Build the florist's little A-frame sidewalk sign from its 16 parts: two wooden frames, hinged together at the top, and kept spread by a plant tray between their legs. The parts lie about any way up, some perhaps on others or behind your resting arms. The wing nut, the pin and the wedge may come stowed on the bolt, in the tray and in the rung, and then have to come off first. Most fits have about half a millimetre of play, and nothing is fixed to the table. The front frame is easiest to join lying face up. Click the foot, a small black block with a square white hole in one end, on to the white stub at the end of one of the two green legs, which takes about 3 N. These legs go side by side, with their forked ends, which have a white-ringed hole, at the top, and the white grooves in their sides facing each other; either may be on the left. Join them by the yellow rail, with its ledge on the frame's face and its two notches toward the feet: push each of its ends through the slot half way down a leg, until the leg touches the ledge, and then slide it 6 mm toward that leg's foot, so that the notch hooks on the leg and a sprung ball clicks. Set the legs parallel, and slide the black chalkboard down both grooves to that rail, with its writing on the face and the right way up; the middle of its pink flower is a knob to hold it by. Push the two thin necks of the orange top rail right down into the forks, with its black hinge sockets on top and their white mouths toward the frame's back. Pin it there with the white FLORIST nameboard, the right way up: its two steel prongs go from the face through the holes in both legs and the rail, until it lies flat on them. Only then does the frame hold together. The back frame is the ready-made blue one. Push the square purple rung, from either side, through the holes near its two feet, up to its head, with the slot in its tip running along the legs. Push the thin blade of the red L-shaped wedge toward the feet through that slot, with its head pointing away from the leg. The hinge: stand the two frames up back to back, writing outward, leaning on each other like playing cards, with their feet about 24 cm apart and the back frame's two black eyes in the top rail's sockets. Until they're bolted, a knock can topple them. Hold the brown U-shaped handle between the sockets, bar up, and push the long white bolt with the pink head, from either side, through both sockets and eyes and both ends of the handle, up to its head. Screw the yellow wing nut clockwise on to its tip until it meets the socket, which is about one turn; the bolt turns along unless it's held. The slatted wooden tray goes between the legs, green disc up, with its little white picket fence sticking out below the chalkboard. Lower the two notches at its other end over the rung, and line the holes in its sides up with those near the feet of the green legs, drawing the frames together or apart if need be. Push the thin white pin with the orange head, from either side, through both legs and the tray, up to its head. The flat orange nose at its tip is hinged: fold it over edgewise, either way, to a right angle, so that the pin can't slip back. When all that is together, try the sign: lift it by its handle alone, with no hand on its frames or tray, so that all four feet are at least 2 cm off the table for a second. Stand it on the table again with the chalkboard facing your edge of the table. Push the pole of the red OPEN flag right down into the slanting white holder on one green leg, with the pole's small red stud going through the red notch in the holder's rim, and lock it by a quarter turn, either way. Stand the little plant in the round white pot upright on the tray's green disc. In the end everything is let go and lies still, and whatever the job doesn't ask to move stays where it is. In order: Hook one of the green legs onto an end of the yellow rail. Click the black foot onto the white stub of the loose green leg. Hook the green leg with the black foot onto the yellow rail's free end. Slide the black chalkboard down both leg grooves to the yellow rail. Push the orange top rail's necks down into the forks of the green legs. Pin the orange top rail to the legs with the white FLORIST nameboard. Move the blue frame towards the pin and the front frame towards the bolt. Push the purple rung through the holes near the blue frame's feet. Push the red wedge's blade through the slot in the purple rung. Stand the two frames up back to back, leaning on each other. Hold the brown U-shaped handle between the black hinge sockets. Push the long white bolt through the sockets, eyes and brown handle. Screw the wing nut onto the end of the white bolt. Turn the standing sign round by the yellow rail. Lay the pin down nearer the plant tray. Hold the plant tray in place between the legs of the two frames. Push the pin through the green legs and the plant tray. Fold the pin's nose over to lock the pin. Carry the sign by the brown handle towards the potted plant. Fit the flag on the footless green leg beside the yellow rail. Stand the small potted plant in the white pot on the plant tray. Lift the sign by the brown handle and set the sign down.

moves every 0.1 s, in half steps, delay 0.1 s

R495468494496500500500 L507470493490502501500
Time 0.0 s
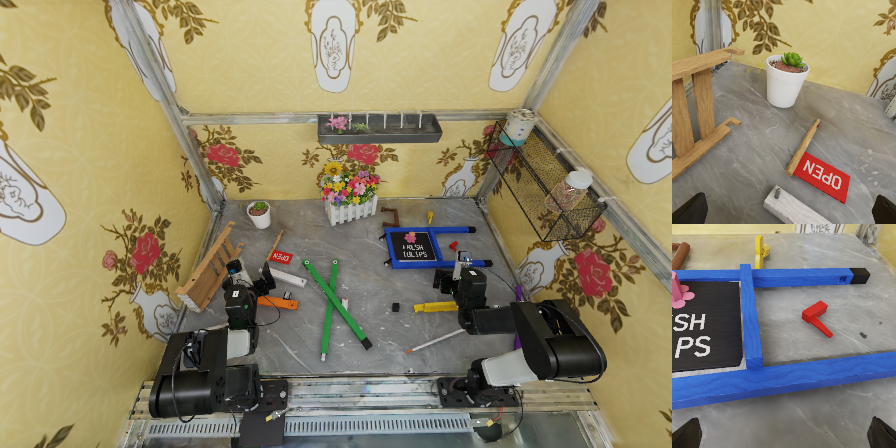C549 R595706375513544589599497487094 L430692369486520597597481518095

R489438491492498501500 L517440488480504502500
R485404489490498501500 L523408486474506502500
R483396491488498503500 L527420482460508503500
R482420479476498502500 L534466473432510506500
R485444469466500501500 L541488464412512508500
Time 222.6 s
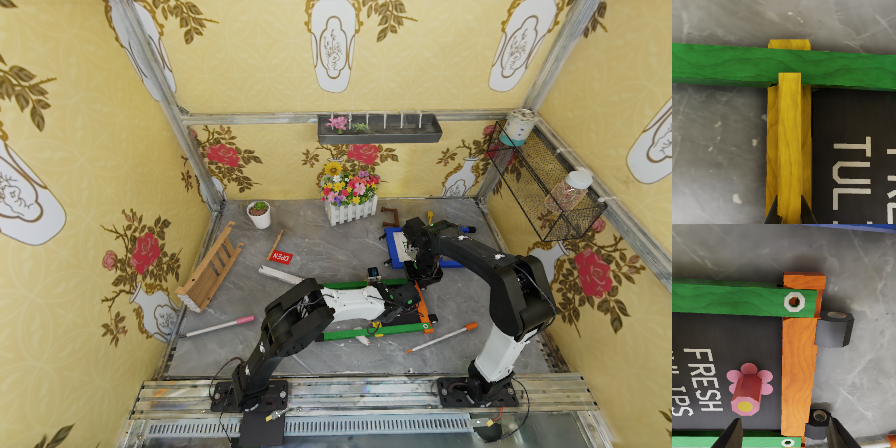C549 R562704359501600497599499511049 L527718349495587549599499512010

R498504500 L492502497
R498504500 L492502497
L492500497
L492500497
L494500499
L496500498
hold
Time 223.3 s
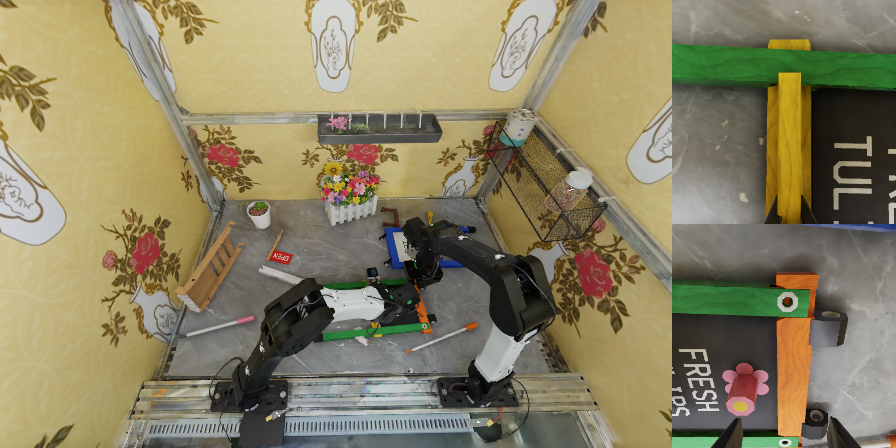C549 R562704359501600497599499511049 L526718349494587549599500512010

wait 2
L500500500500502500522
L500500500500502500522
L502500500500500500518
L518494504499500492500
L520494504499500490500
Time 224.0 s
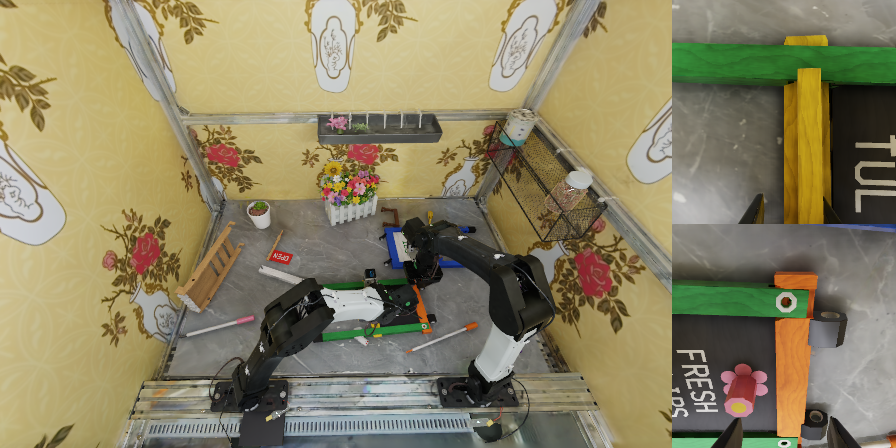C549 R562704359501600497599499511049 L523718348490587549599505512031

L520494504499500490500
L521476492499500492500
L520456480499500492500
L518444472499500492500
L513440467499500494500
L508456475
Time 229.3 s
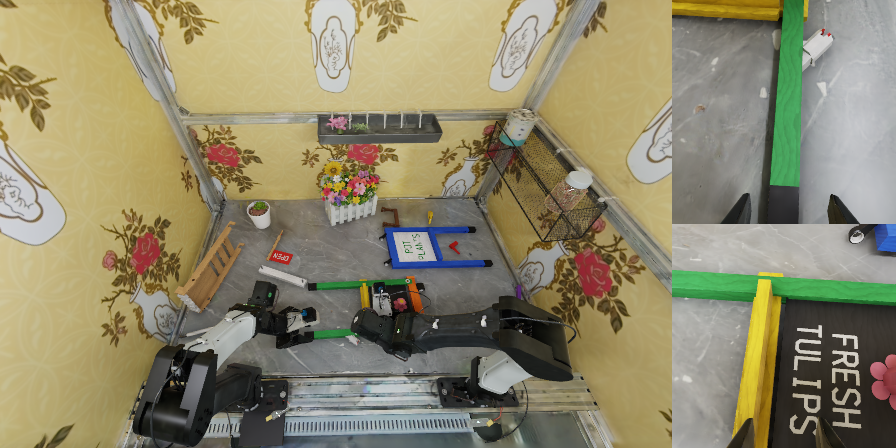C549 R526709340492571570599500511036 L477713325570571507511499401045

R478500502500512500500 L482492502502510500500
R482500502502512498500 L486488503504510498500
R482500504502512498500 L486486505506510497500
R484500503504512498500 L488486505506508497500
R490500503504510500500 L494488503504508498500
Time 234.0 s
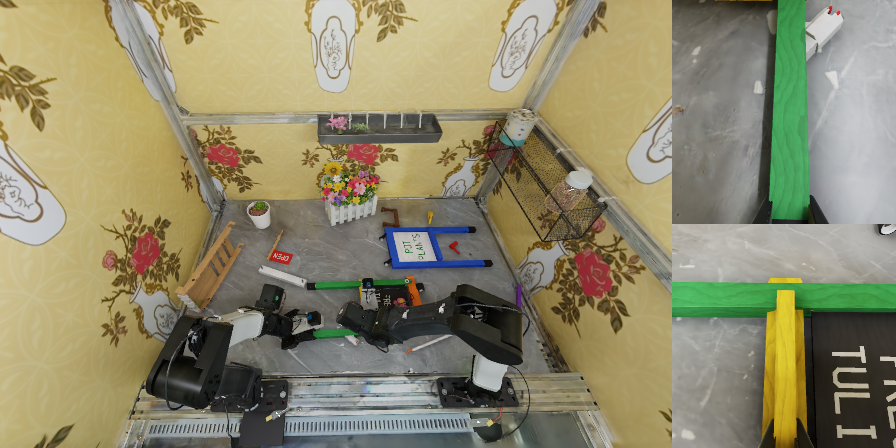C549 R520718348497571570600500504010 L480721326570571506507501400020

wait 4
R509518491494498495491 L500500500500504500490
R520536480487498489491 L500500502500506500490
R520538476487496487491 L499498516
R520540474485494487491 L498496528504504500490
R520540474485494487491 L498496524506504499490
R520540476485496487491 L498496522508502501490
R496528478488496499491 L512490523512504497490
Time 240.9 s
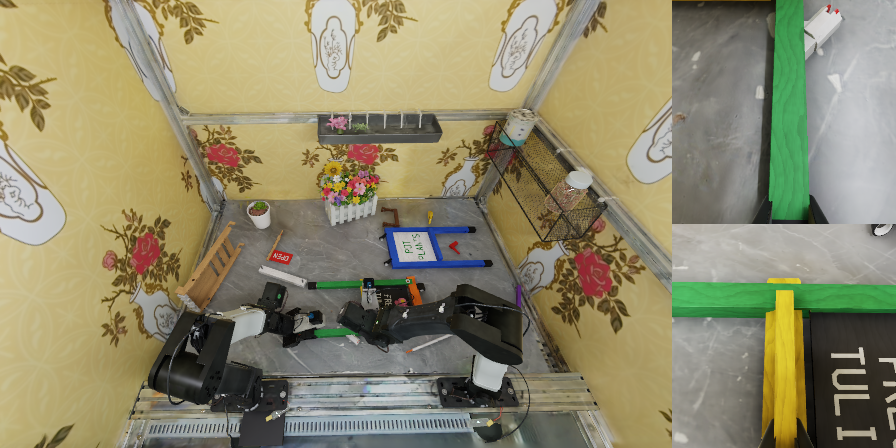C549 R521718348499571571600499503010 L481721327570571505505501400020

R498514480492492497491 L497484560502490502490
R498514480492492497491 L497484560502492500490
R496514480492492497491 L497488562506492499490
R496514478492490495491 L497488560516492499490
R496514478492490495491 L497490560524490498490
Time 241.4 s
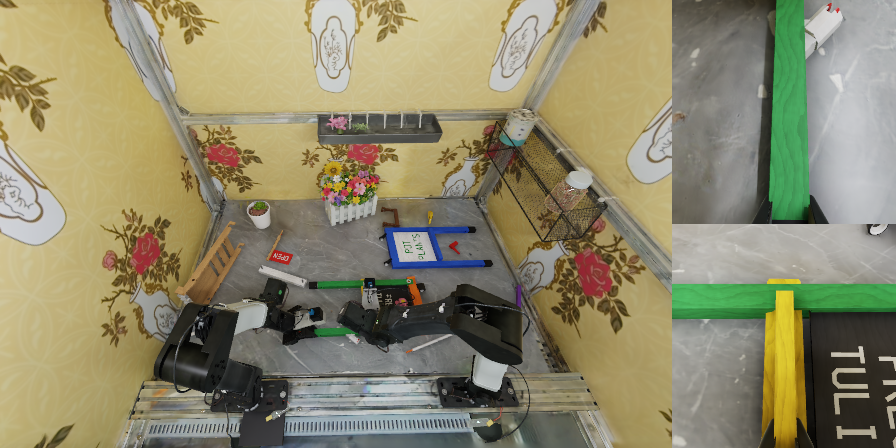C549 R522718349499571571600500501010 L481721328569572500504496400020

R495504492496492498491 L500496528514494497490
R493492507502496500491 L506500497504500496490
R494496505 L504500500
R496500500500496498491 L504500502
R496500500
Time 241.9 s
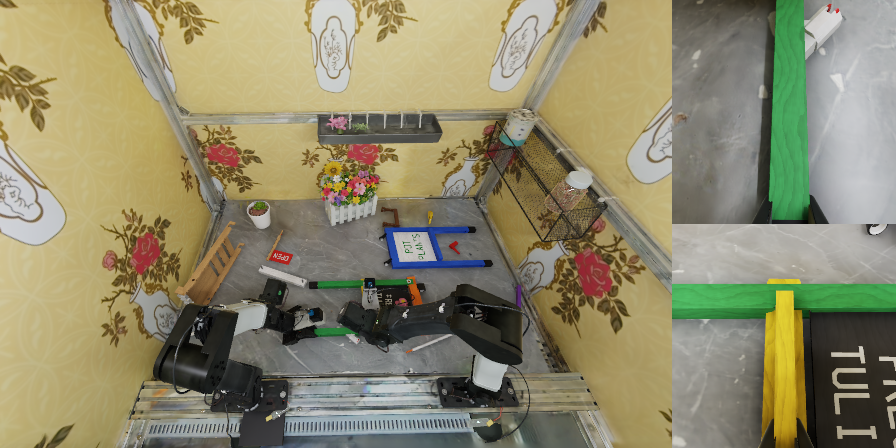C549 R522718349499571571600500501010 L481721328570572501504498400020

R496500500
R494500501
R494500501
R496500500
R496500500
R496500500
R496500500
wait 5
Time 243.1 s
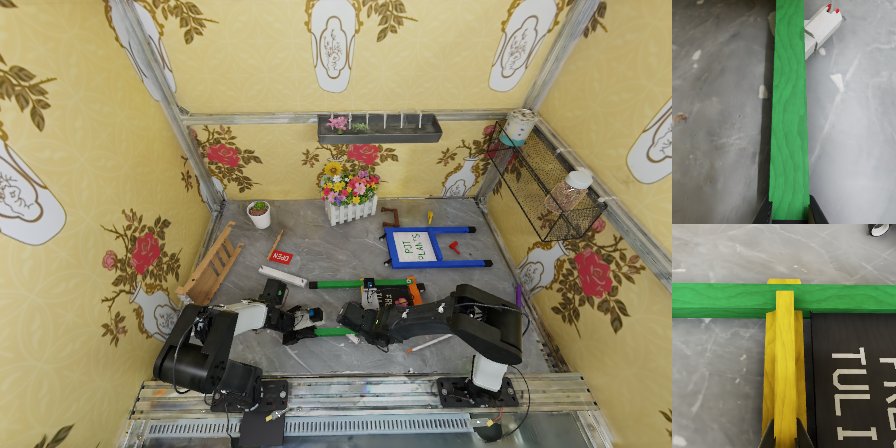C549 R521718349499570571600499502010 L481721328570572501504498400020

R499506494496496498491 L500498518506494499490
R503514486494494495491 L497494534510490499490
R504518478490492495491 L494492549514486501490
R506524471487492493491 L495488561518484502490
R505526467485490493491 L494484569522480502490
R505530463481490494491 L493480579526478502490
R505530463483490493491 L493482579524478502490
R505530463483490493491 L493480579524478502490
R505530463483490493491 L495480579524480500490
R505530463483490493491 L495480577524480500490
R505530463483490493491 L495480579524480500490
R505530463483490493491 L493480579524480500490
R505530463483490493491 L493480579524480502490
R505530463483490493491 L493482579524480502490
R505530463483490493491 L493482579524480502490
R505530463483490493491 L495480579524480500490
R505530463483490493491 L495480579524480500490
R505530463483490493491 L495480579524480500490
R505530463483490493491 L493480579524480502490
R500500500500500500491 L500500500500500500490
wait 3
R500498498 L498496504
R500496498 L498490504
R507502491495498494491 L495490514504496502490
R515510485493496491491 L492490527506492503490
R512516477489494491491 L492484543512488505490
R509520469487492491491 L489480561518484504490
R505520467485492491491 L490478565518484502490
R503522466485490493491 L492476569520482502490
R502512478490494495491 L494480547514488501490
R501504488496498498491 L498486524506494501490
R502512476490494495491 L494482547514488501490
R505522465485490493491 L492476569520482502490
R493518466486490497491 L494472569522484500490
R483512467486490503491 L498470568522484498490
R468498479491492513491 L506470552518492494490
R453482488496494522491 L513470535513498491490
R453482490498496522491 L515470531511498491490
R453482490498496522491 L515472529511498491490
R477488494499498510491 L507482515506498495490
R502496500500500498491 L498494504500498500490
R502496498 L498492504
R500496498 L500492504
R500496498 L500492504
R500496498 L500492504
R500496498 L500492504
R500496498 L500492504
R500496498 L500492504
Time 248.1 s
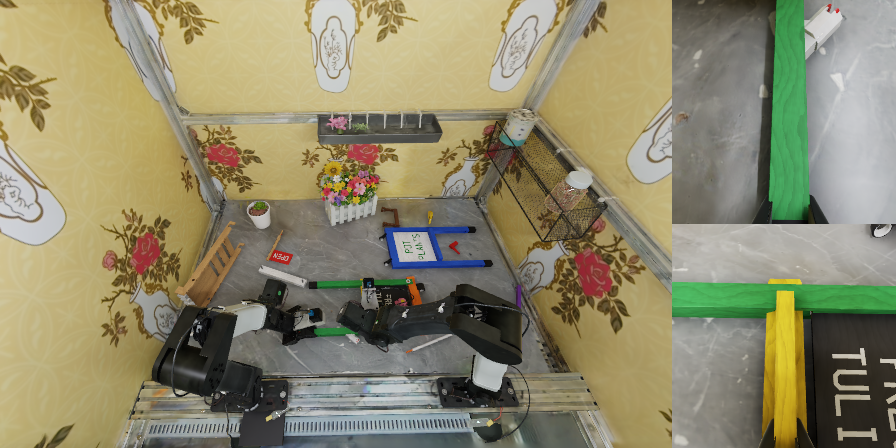C549 R521718349499571571600499503010 L480721328569572502504499400020

R502496498 L500494504
R502496498 L502494504
L502496504
L502496504
L502496504
L502496504
L502496504
L502496504
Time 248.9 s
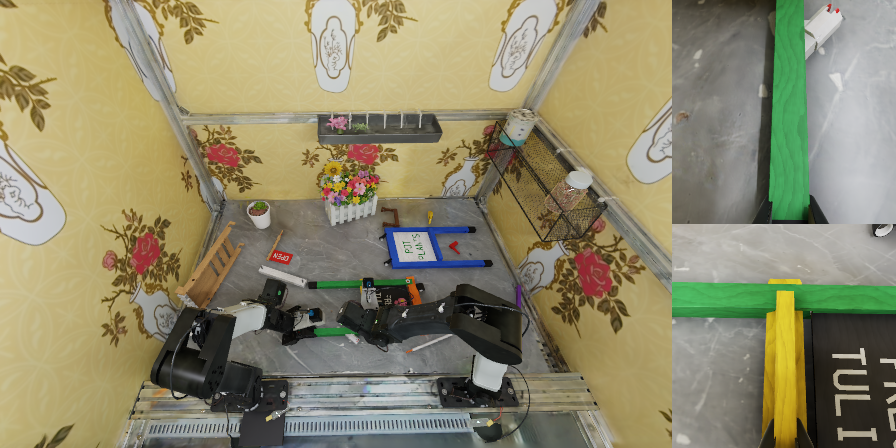C549 R521717349499571570600499503010 L480720327569572502504499400020

L502496504
L502496504
R521514488495498486491 L494500519504494504490
R542528480490496475491 L485502531507488509490
R541534468486492473491 L481496554525482510490
R541540458482490473491 L477488576541476512490
R534542455480488476491 L477482586549474512490
R532544453478488476491 L478476598553472509490
R522540458479490484491 L489478603532478503490
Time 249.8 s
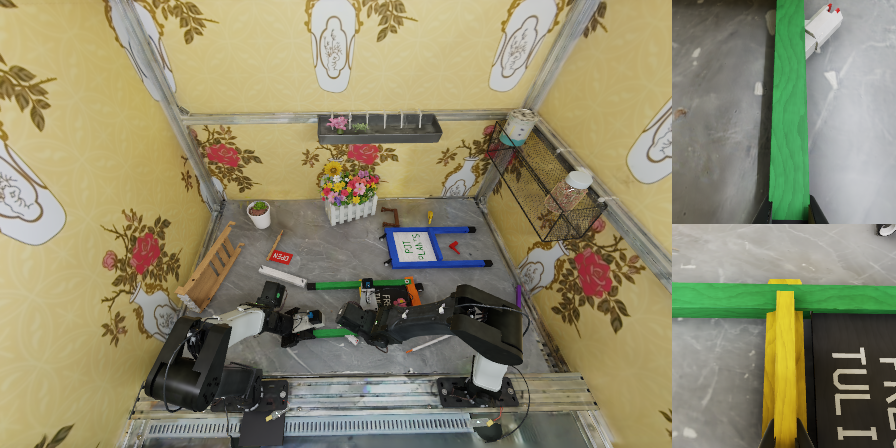C549 R520717348498571570600499504010 L480720326568573504506501400020

R513536461479490490491 L499476604512484497490
R510526475485494493491 L503484582497490494490
R507514487492496497491 L503490556490496495490
R507526469485490491491 L499480576512486495490
R508538453479484486491 L496470597530476495490
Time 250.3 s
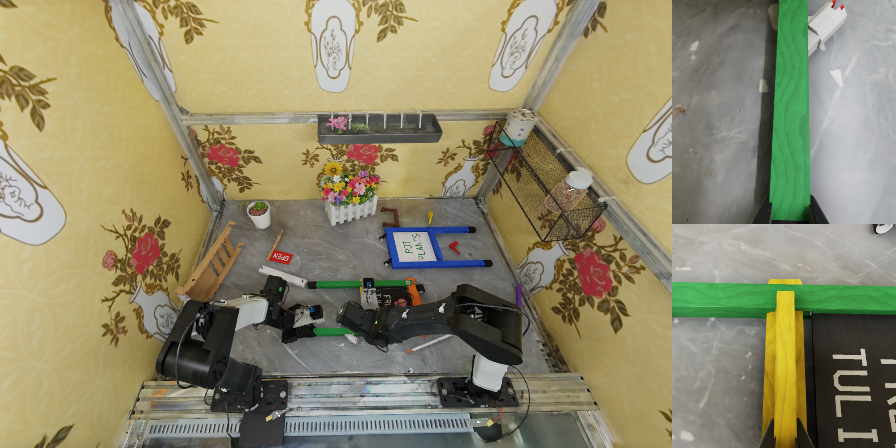C549 R521717348498571570600500502010 L480720328567574497503492400020

R494532452479484494491 L496464595552474495490
R480526456480484500491 L498456597570474496490
R467514465485486509491 L507460584559480491490
R456502476487488517491 L516464571539490487490
R459496490492494519491 L521472556521498484490
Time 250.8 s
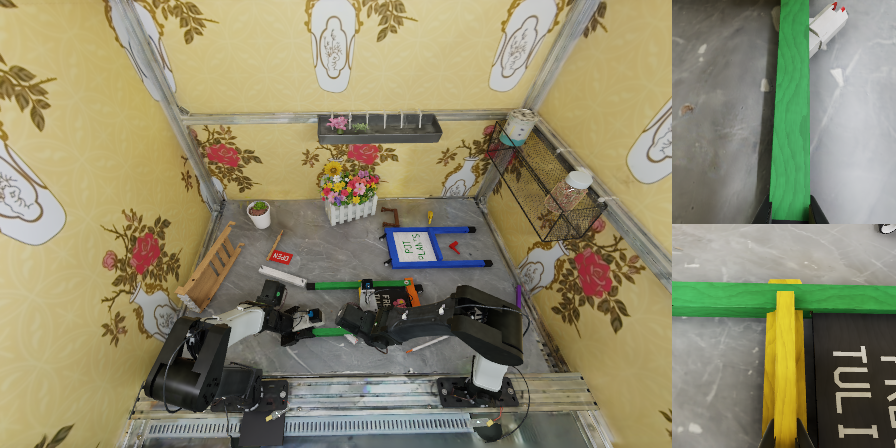C549 R520717347497571570600500504010 L479719327567574505507500400020

R458486500498496522491 L525478538511506483490
R472490504499498516491 L521484532509506487490
R485494507501500510491 L514488525509504489490
R499498510500502504491 L507494515509504493490
R511500511502504498491 L505500506506504495490
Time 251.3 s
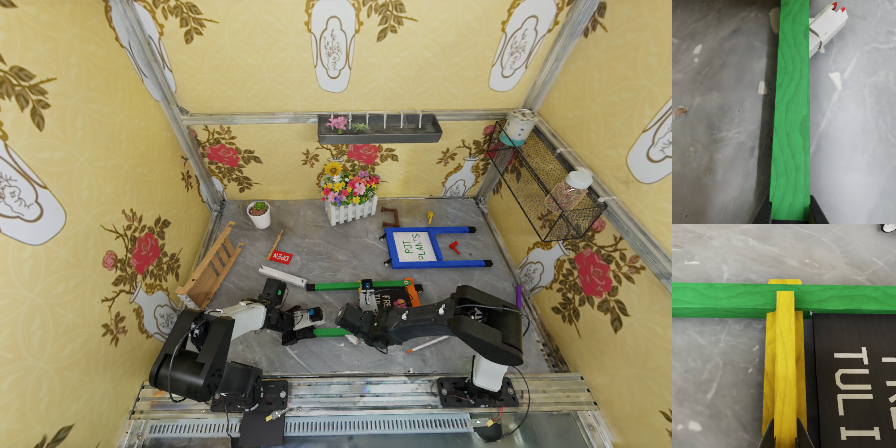C549 R520717347497571570600500505010 L480720327568573501506496400020

R511500511 L505500506506504495490
R511500511 L505500508506504495490
R509502509 L505500508506504495490
R509502509 L505500508506504495490
R509502511 L505500508506504495490
R509502509 L505500508506504495490
R509502509 L505498508506502495490
R507500507 L503498506506502495490
R505502506 L503498506506502495490
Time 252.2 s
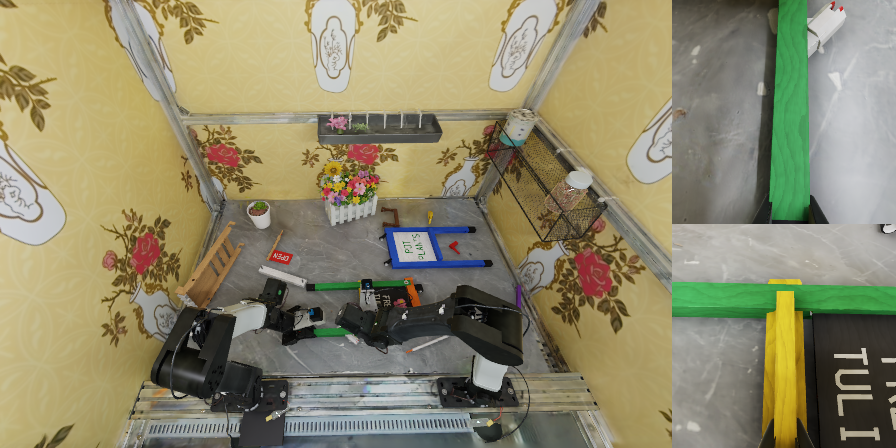C549 R520717347497571570600499505010 L480720327568573501505497400020

R504502504 L503498506
R504502502 L502496502
L502496500
L502496500
hold
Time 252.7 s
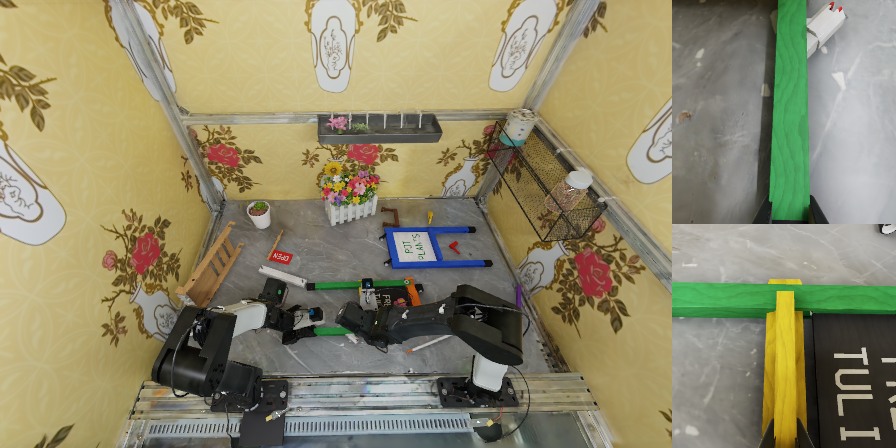C549 R520717348497571570600499504010 L480720328569573502504499400020

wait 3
R504502502
R504502502
R504502500
hold
hold
R482490502501498510491 L506494501502502496490
R458480502502498522491 L512486503503502492490
R442472501503498530491 L520480504511506487490
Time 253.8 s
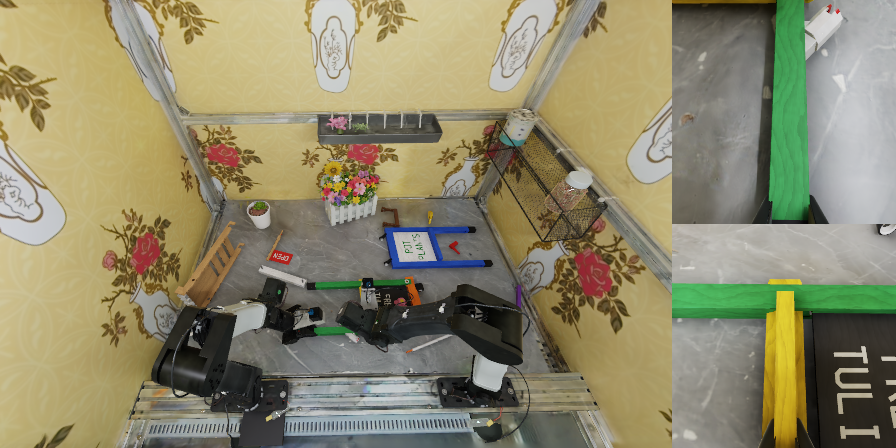C549 R520717348497571570600500504010 L480720328570572502504499400020

R424462503503496540491 L527474506519508484490
R422460501503496540491 L527472506517508484490
R418456503504496542491 L529470508515508483490
R418456503504496542491 L527474510499508484490
R418456503504496542491 L527474510486508483490
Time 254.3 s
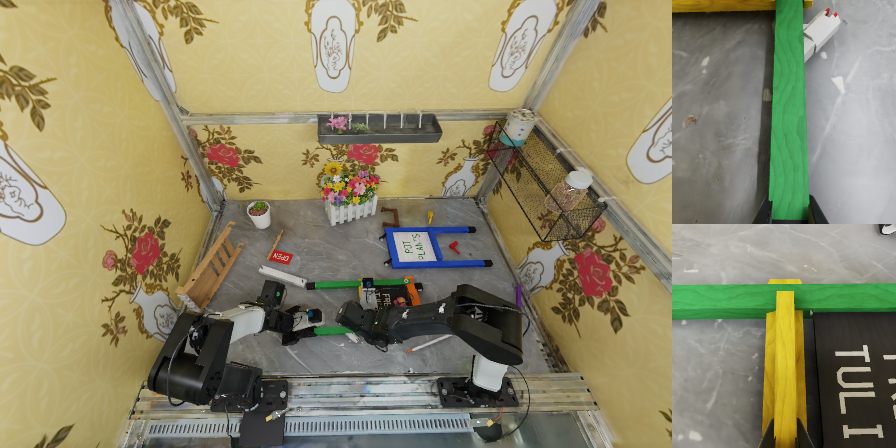C549 R520717348497571570600502503010 L480719328570571505504503400020

R420456503504496542491 L527474512489508485490
R418456503504496542491 L527474510495508484490
R440468503505496530491 L517482507505506492490
R464482503503498516491 L506490505508502497490
R484492501501498506491 L500496504506500501490
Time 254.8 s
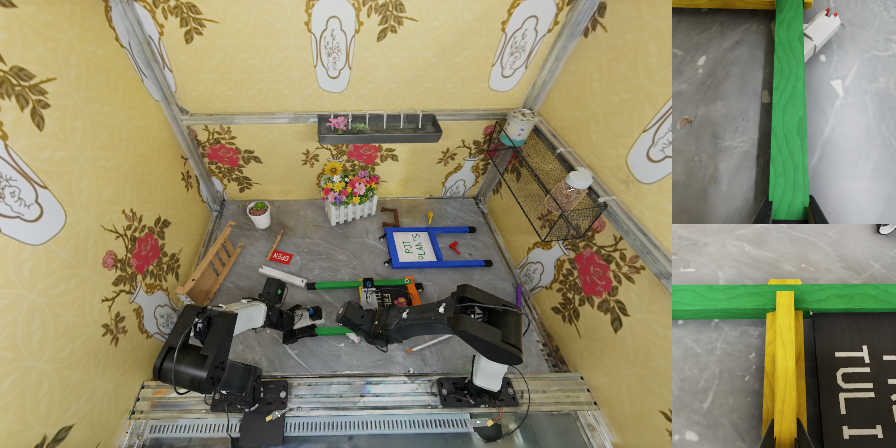C549 R520717348497571570600501503010 L481720328571571501504497400020

R504502500500498496491 L494502503505498506490
R504502498 L496504502
L496504502
R504502498 L496504502
R504502498 L496504502
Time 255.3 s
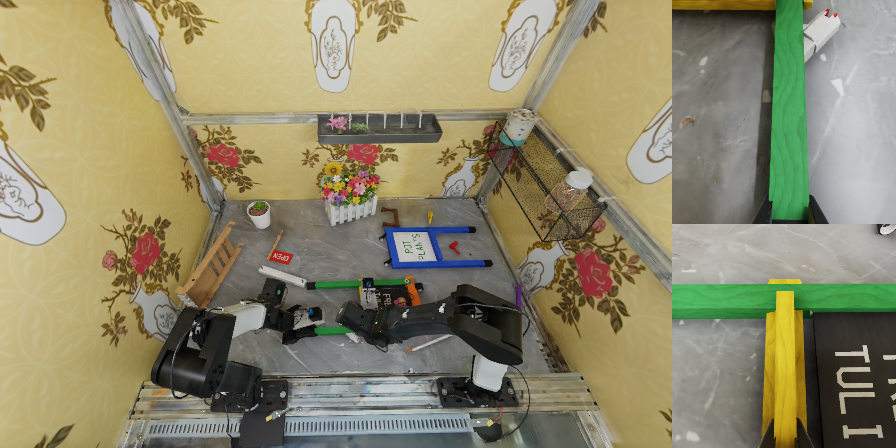C549 R520717348497571570600501503010 L481719328571571502504499400020

R504502498 L496504502
L496504502
L496504502
L496504502
L496504502
L496504502
R504502498 L496504502
L496504502
L496504502
R502502498498498496522 L496504502
R502502498498498498522 L496504502
R500500500500500498518 L496504502
R492496501 L498504498
R492496501 L498504498
R492496501 L498504498
R491484489 L498504498
R492472477 L498504498
R493462468 L498504498
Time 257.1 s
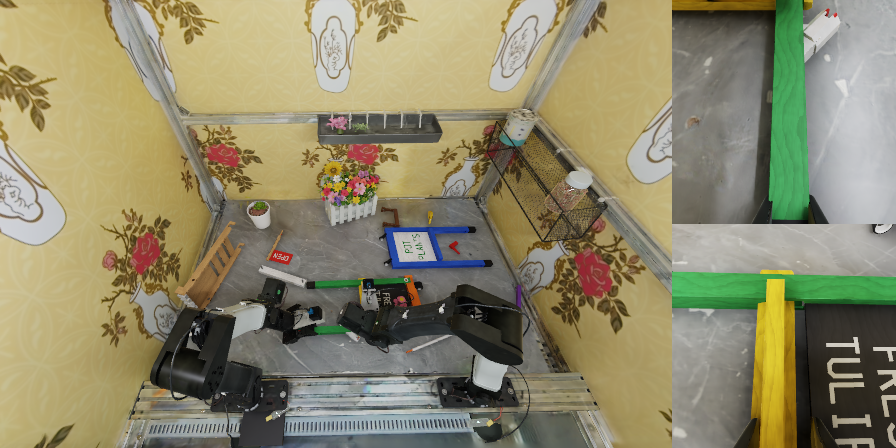C549 R521718348499571570600498504031 L481719329570571503505500400020

R495452466501502506500 L496504498
R496442472503504510500 L496504498
R492436473503506512500 L498504498
R491446485505506512500 L498504498
R492458497505508510500 L498502498
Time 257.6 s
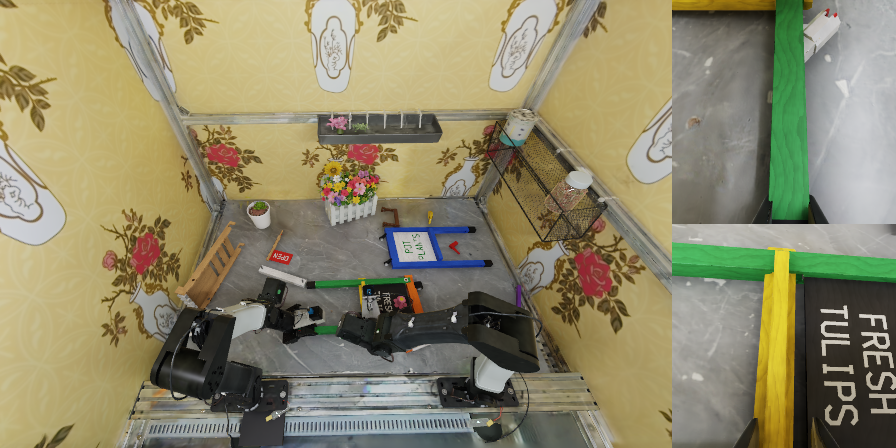C549 R521713339499573568600495507031 L481719329570571503505500400020

R497470506507508509500 L498504496
R495472510507506509500 L498502496
R491472511507506511500 L498502496
R489472511507506511500 L498502496
R489474511507504509500 L498502496
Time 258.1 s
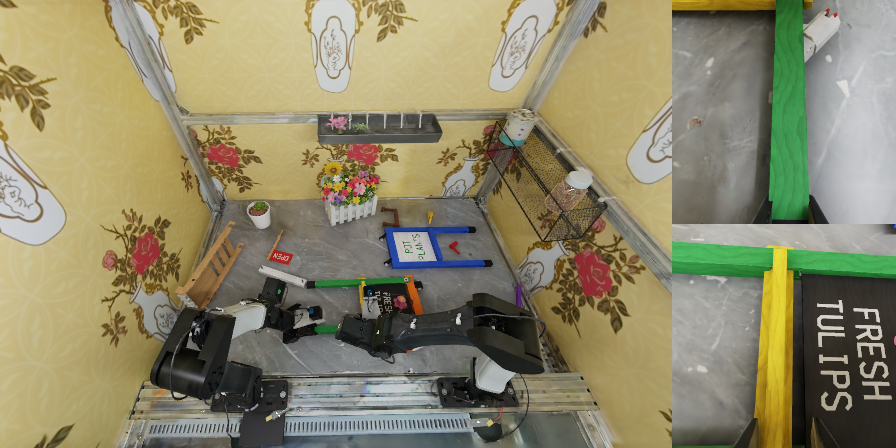C549 R522712338499574568600496506031 L481719329570571504505500400020

R491478511507504507500 L498502496
R497486508506502503500 L498504496
R501494506 L498504496
R500498504 L498502496
L498502496
